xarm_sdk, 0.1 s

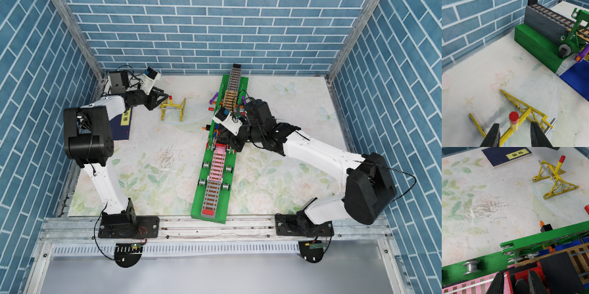R 274 -12 186, 34 72 -60, 90 -43 -1, 24. L 501 221 139, 56 -69 -45, -76 -65 6, 31. Camera -171 13 890, 49 -3 -87, -1 -100 2
right.set_servo_cartesian([274.2, -12.1, 185.8, -179.1, -52.9, 63.9])
right.set_gripper_position(224)
left.set_servo_cartesian([500.9, 220.6, 139.4, 172.0, -62.7, -42.2])
left.set_gripper_position(281)

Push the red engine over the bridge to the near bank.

right.set_servo_cartesian([264.2, -10.9, 184.9, -178.8, -52.7, 63.1])
right.set_gripper_position(221)
left.set_gripper_position(282)
